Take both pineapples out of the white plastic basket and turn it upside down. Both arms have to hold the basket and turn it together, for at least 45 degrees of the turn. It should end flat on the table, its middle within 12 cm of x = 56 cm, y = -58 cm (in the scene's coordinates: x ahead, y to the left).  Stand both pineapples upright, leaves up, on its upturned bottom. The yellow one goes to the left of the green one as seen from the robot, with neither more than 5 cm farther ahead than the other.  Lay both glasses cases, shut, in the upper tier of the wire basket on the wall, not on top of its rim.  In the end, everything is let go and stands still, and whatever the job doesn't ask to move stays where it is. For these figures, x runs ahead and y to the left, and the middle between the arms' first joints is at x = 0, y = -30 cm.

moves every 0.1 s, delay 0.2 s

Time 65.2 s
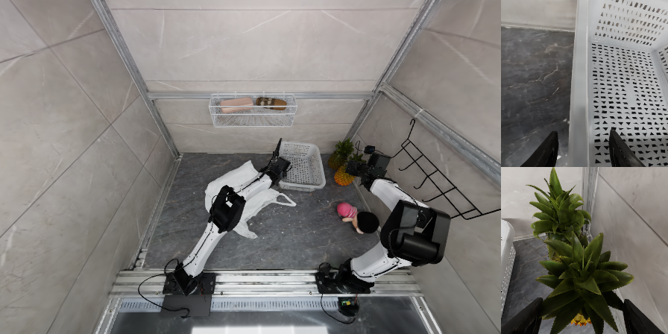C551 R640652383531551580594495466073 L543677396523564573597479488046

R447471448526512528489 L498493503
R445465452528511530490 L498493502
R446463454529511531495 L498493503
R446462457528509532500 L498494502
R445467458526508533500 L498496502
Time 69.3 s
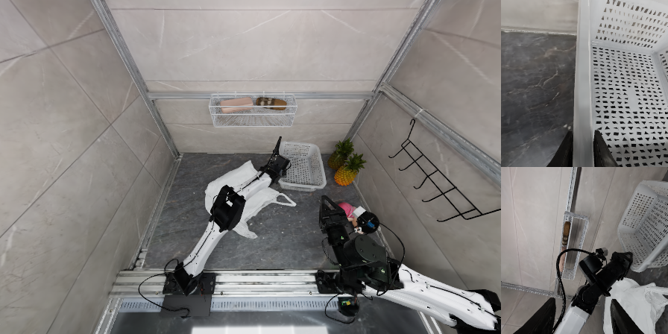C551 R567624319492500600523597502051 L543677398524564573597479487017

L499500500
L501487497502499500490
L503474494504499500490
L505457491506499500490
L506440488508498500490
L511428475507497497490
L514419465505496493490
L518412450502494487490
L520406441500492482490
L514405435500490479490
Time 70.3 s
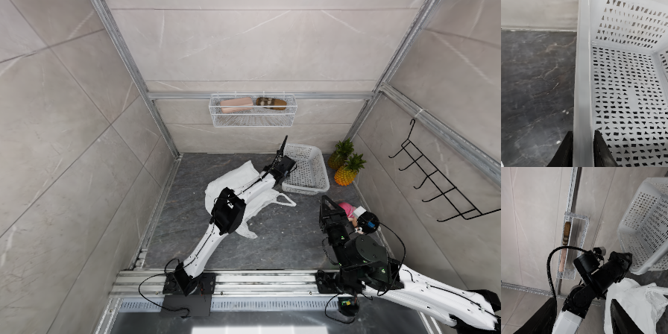C551 R567624319492500600523597502051 L546671389519568571598485488017

L508407433501489479490
L490414444504485478490
L474425455505482479490
L463444474506481482490
L461455489508482485490
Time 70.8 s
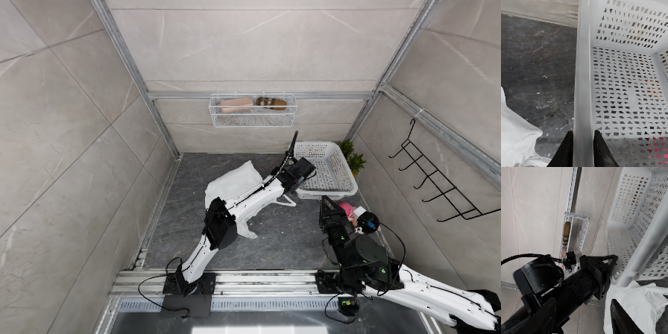C551 R567624319492500600523597502051 L552646363526567569595469494017

L472465500508486488490
L486469505508490489490
L495468508508493489490
L496469508508494489490
L497469508508494489490
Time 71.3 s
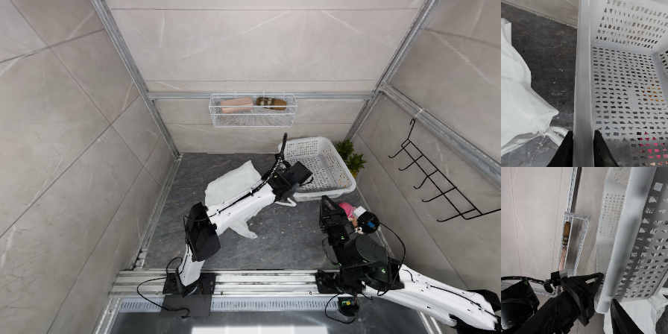C551 R567624319492500600523597502051 L543641355521566572593465505017

L497469508508494490490
L497470507508495491490
L497474506507496492490
L499482504505498494490
L500493503502499497490
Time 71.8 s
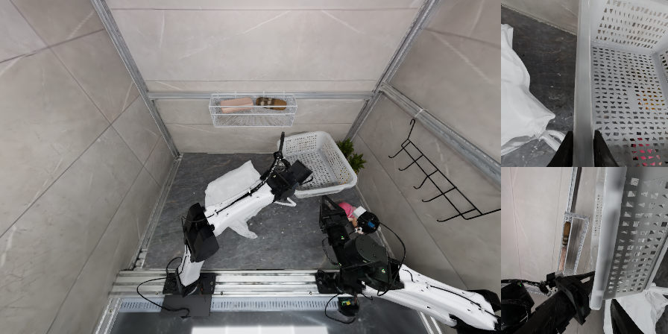C551 R567624319492500600523597502051 L542636357522562575591459507017

L501504501
L502510500498501502490
L502510499498501503490
L502508499498501502490
L502508499
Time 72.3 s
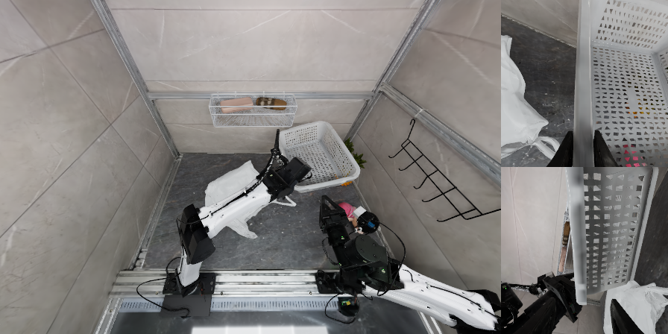C551 R567624319492500600524597502051 L541631358523557579588454507017

L502508499
L502508499
L502507499
L502507499
L502507499
L502505500
L502502499
L502499499
L501498500
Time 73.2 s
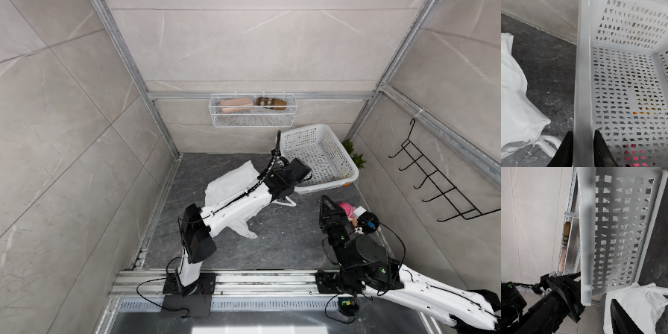C551 R567624319492500600524597502051 L541633358522559578589456508017

L501497500
L501497500
L501497500
L501497500
R497499506501498500500 L501497500
R495498511502496500500 L501497500
R496498521503496500500 L500498500
R494500528503496500500
R491503531502495499494
R488504530502494500494
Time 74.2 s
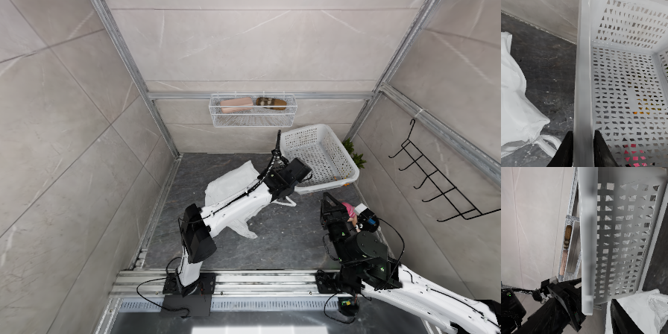C551 R569623323494498600523597503051 L542633358523559578589456508017

R489504527501495500493
R492503525501496500500
R493500516501497501500
R495496508502497502500
R495492503503497503500
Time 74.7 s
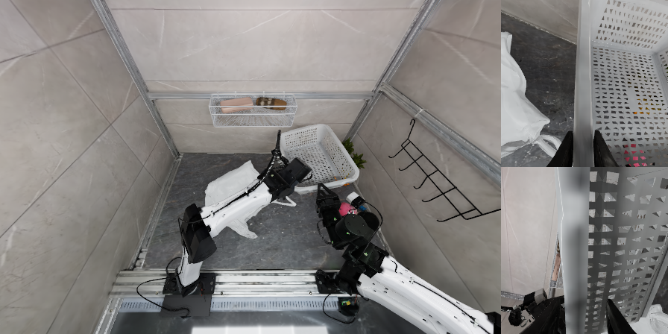C551 R569626334495501600527596501043 L542633358523559578589456508017

R497492502503498503500
R498492502503498503500
R498493502503499503500
R499495501502499502500
R499497501
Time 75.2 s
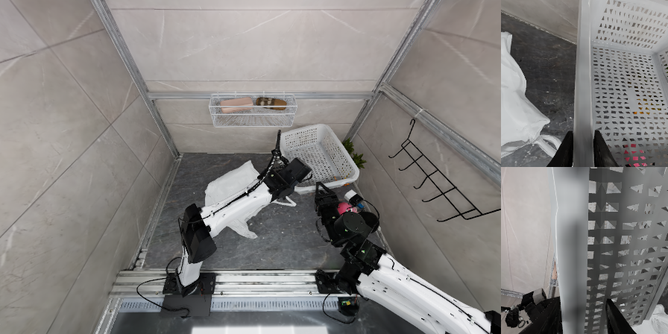C551 R568626335493500600527596502043 L542633358523559578589456508017

R499498501
hold
hold
hold
hold
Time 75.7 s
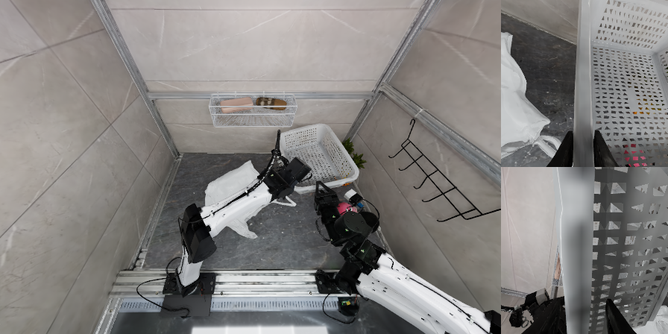C551 R568625336492499600526597503043 L541633358523559578589455508017

hold
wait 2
R501500500500500500480
R501500500500500500480
R501500500500500500488
hold
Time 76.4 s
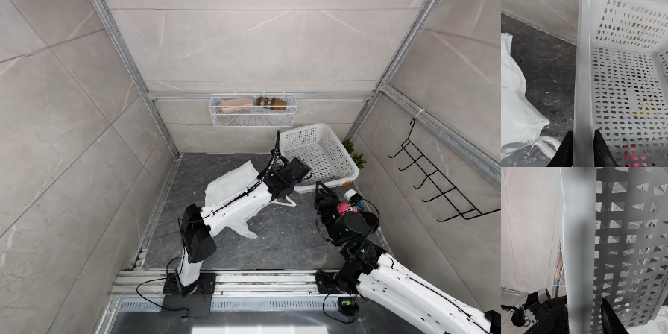C551 R568625336492498600525597504029 L541633358522559578589455508017

hold
hold
R500500499500500500478
R500500499500500500478
R501501499500501500485 L501500498
R501501499500501500485
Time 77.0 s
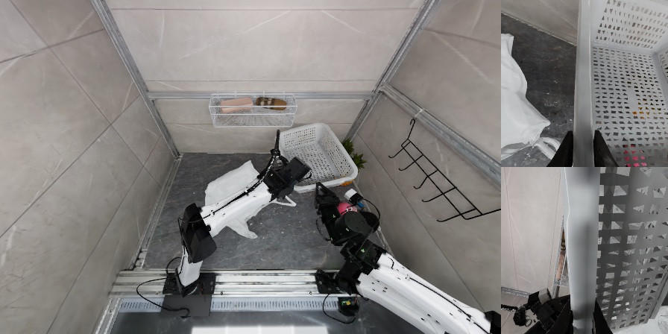C551 R567625336492498600525597504016 L541633359522558578589455509017

R501501500500501500485
R501502500 L502499499
R501502500500500499490 L503498499500501499490
R498498500500500493490 L504497500501501493490
R497495500500501487490 L505495501502502487490
R495491500500501481490 L504494501502502480490
R493486501501501477490 L504491502503502476490
R493482502502501474490 L505488503504502473490
R493481502502501472490 L507487503504502471490
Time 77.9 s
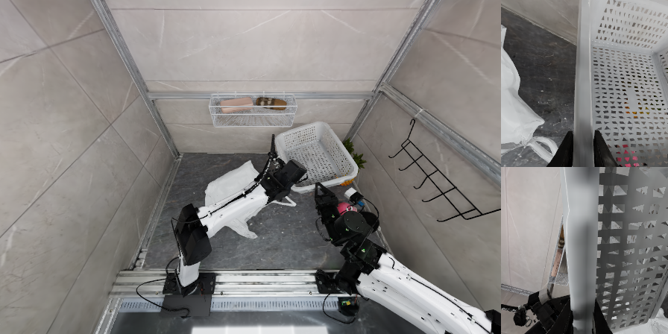C551 R566624336492499600535594504016 L541635358528556578584446509017

R494482502502502470490 L510487504504502469490
R495482501503502468490 L512487504504503467490
R496484501503502467490 L514489504505503466490
R497485501503502466490 L515490504505503465490
R498487502503503466490 L518490503505502465490
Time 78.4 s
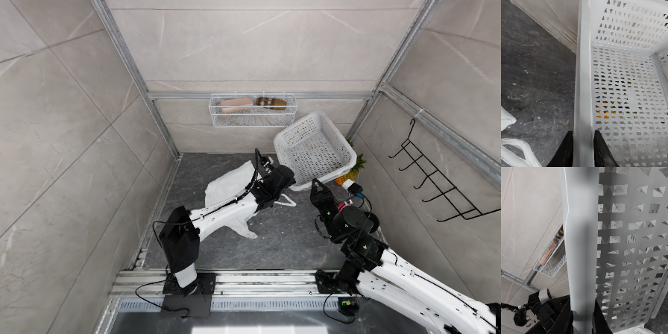C551 R563618336490500600563577506016 L542636359543542580562422508017

R499488502503503467490 L519490503505503466490
R502491502503503468490 L521494504505503467490
R504496502503503468490 L523499505504503467490
R505502502502504469490 L525504504503503469490
R505504502502503471490 L524505503503503471490
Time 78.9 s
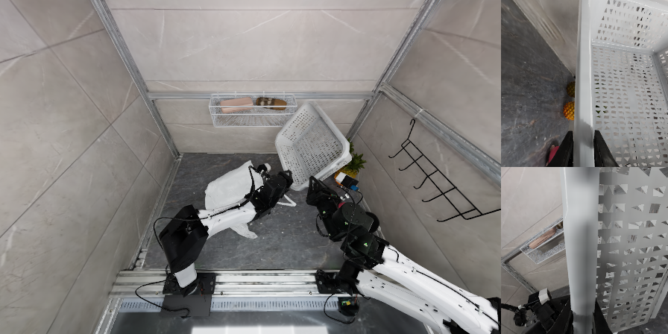C551 R560614336489500599586550510016 L546637359554521582530405505017

R505506502501503475490 L521509503502503476490
R505507502501503479490 L519514502501502481490
R505507502500503486490 L513512501500502488490
R504505501500502491490 L508510501500502493490
R504504501500502494490 L505508501500502496490
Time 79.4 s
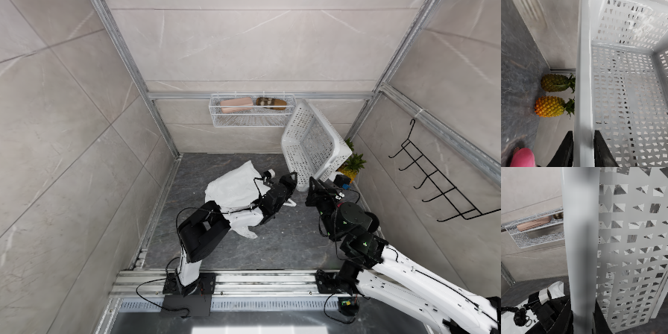C551 R560615336490501599597523509016 L553641360558504581502400503017

R504503502500502495490 L504507501
R505503502500502496490 L504507501
R505503501500502496490 L504507501
R504503501500502497490 L503507501
R504503501500502498490 L502506501
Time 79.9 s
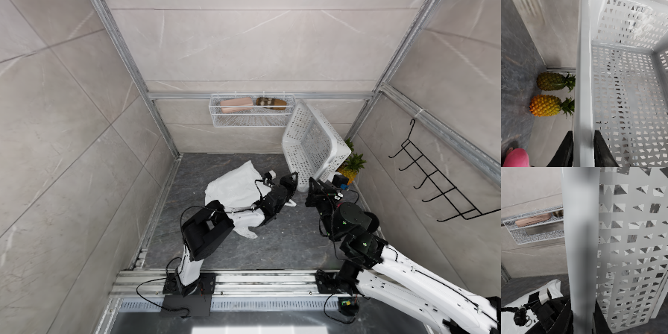C551 R560615336490501599598519510016 L554641360558501581498400503017

R504502501 L501505500
R504501501 L501504500
R504500501 L501502499
R503499501 L501502499
R503499500 L501502499
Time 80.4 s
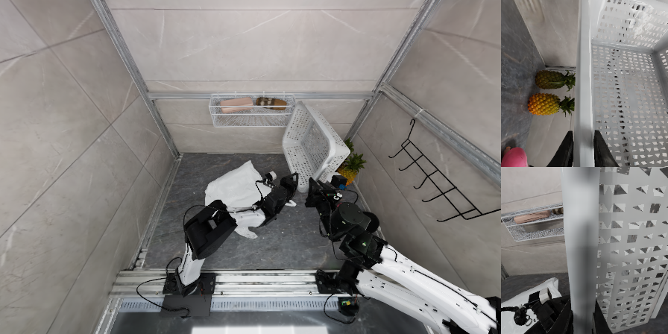C551 R560616337490502599598517510016 L555642360559500581495400503017

R503499500
R498496499 L495508506500500502533
R493494497 L490515513500500502533
R492494497 L490513513500500501527
R488492497501498502490 L491514513499497502500
R486490496502495503490 L486512498498496502500
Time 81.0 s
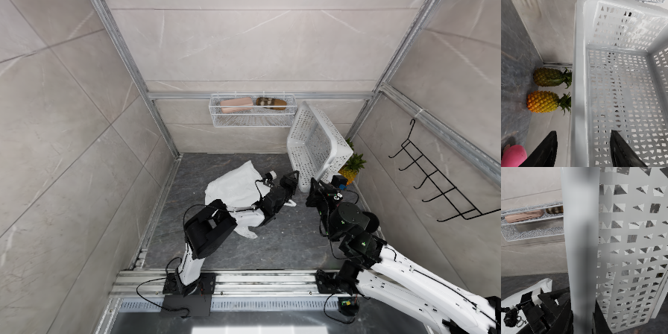C551 R562617337496503600599514503016 L555642361562498579494400502049

R485489496502493503490 L480511484498496502500
R486495495502491497490 L470511473499496506500
R488501494502489490490 L464497467502497506500
R495512492502487479490 L465481477508498512500
R499523490502486470490 L466477490513498519500
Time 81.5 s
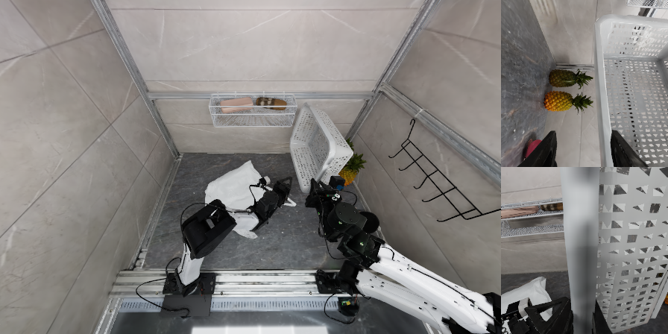C551 R562618337498503600600509502016 L547652357562504578501400504049

R502531491502485465490 L464482503516499527507
R501533493502484462490 L458494508516499534507
R500533498503483462490 L454502510515499538507
R499531502503483462490 L455503508515500540500
R499529509503483462490 L458504505515502540500
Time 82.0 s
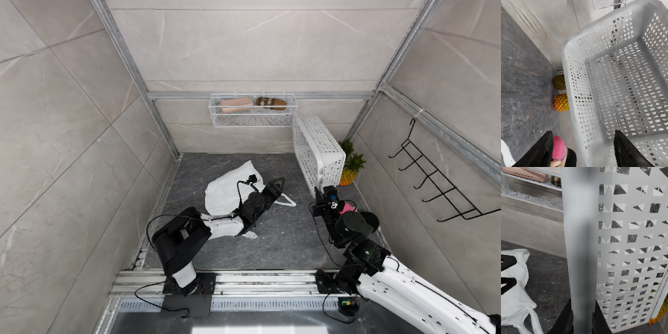C551 R568629334492506599595471510016 L534642352564502577522404484056

R498525514504482463490 L458505504515503541500
R501520519505483463490 L458507503515504541500
R502515524507483464490 L459507501514504541500
R506510529509484464490 L459506499514505540500
R510503533512485465490 L460506498514506540500
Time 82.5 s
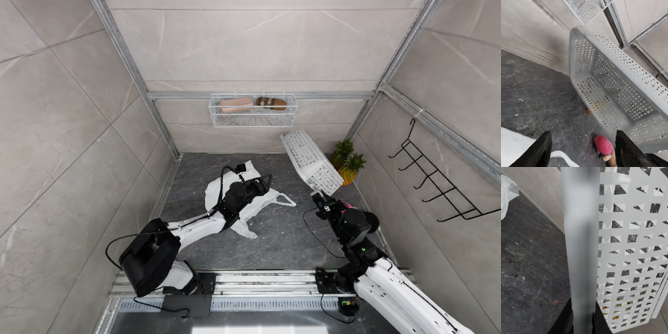C551 R578646340490518598567428520016 L518637355564510576557428461059

R515497538513487465490 L460505497515506540500
R517492541514489465490 L460502497515507539500
R518485543515490467490 L462498498515507536500
R519478546516490469490 L463492499515506534500
R512474544518491477490 L470488499512504526500
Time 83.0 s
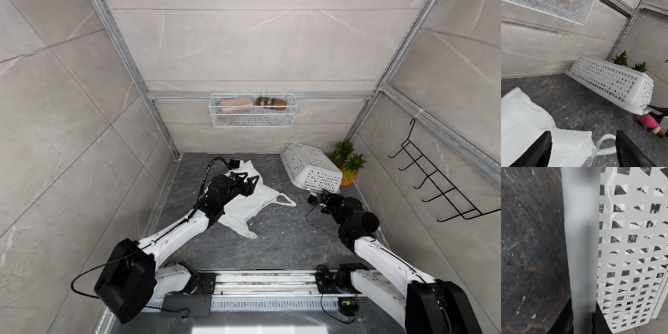C551 R591663352496532595525409532016 L503636355564520574576469443059

R505476539519491485490 L476487498509502520500
R496486529516492494490 L485491498504500513500
R492495522512492499490 L490495499501499508500
R490487517511493502490 L492497500499497505500
R489482512510494503490 L492496500498496503500
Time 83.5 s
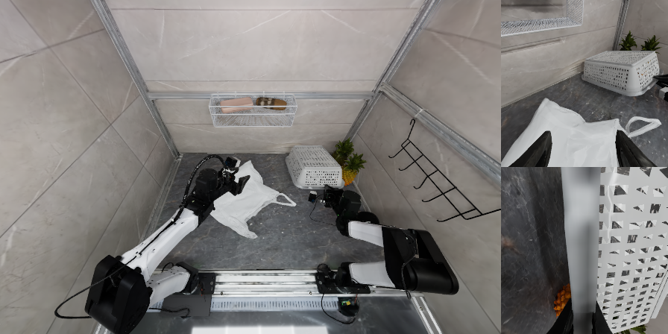C551 R600671364501532595498405532016 L495632355564525573576498435059

R489480509509494504490 L491495501498496502500
R489480509509494504490 L491494501498495501500
R489480509508494505490 L492494502499495501500
R489481509508494505490 L493497501499496501500
R490482508508495504490 L495501502498497500500
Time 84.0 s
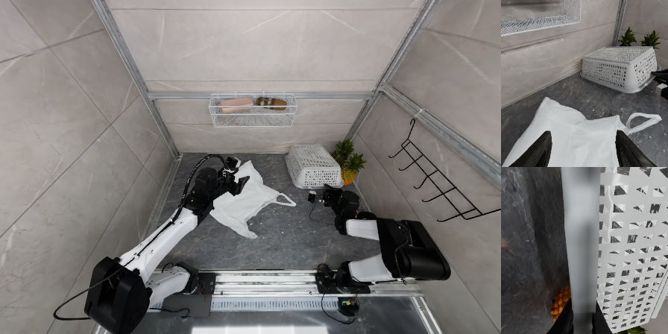C551 R600672365500529596496404529016 L495632355564526573575500434059

R493485506506497504490 L497503502
R495490503504498503490 L498502501
R497496501
hold
hold
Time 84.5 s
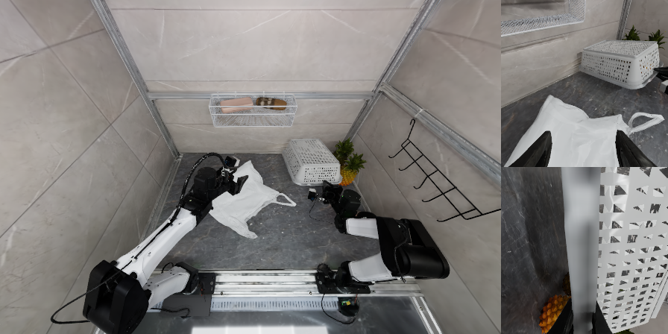C551 R598667367495522597499403522016 L493631355561528574577500436059

R501502499
R501502499
R501502499
R501502499
R501502499
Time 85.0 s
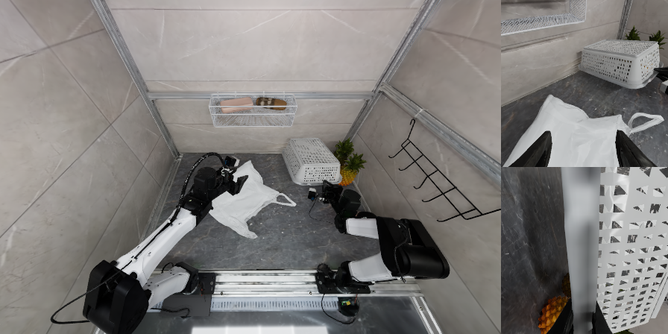C551 R597667367494522597500402522016 L493631355561528574577499436059

R501502499
R501502500
R501502500
R501502500
R501502500
R501502500
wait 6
R500506499
R501513499499498500490
R502519498500497500490
R502521497500496500490
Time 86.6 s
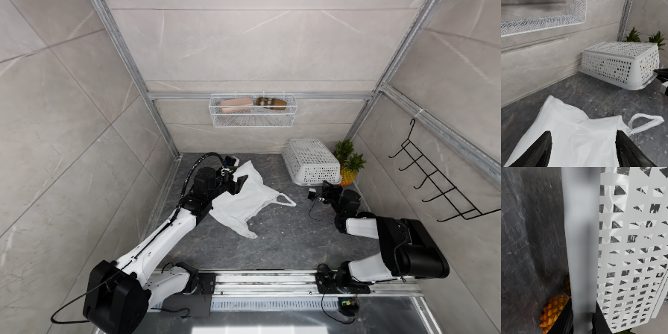C551 R598668367494523597499403523016 L493631355561527574577499436059

R501519495503497499514
R499516493505497499500
R497520491502497499508
R497532487495498500500
R498540485488498500500
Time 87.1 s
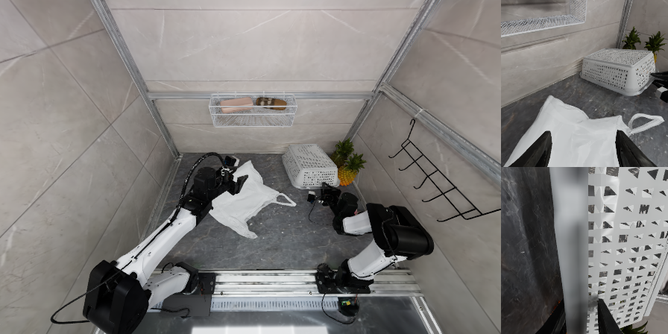C551 R599675368493522597498402522028 L493631355561527574577499436059

R498546484483499500500
R498547484481499500500
R498550484479499500500
R498550485479499500500
R498547486480499500500
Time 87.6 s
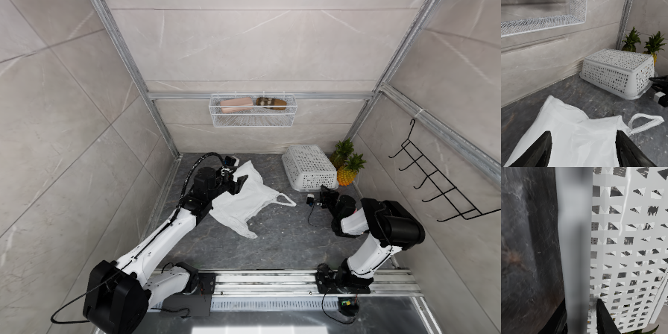C551 R599681367493526596497403526026 L493631355561527574577499436059

R498539487483499500500
R498533487486500501500
R498529487488500501500
R499527487489500501500
R499526488489500501500
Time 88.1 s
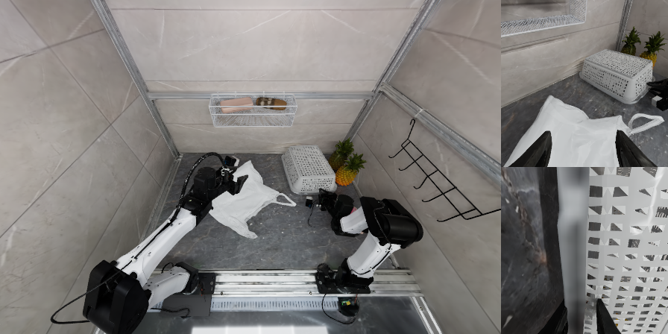C551 R599687367493535593496406534025 L493631355561527574577499436059

R499526488489500501500
R498523489490500501500
R499517490493500501500
R499510493496500500500
R499506495
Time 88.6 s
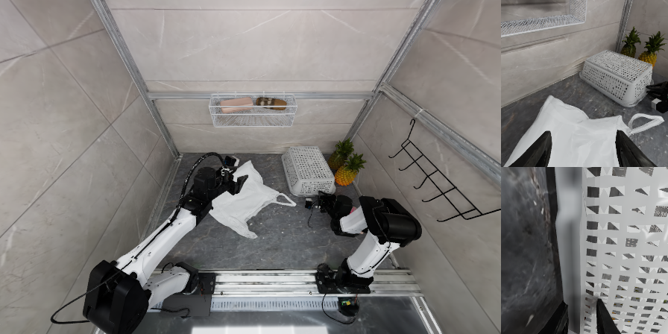C551 R599692365493541591497409541025 L493631355561527574577499436059

R499503497
R500502498
R500502498
hold
hold
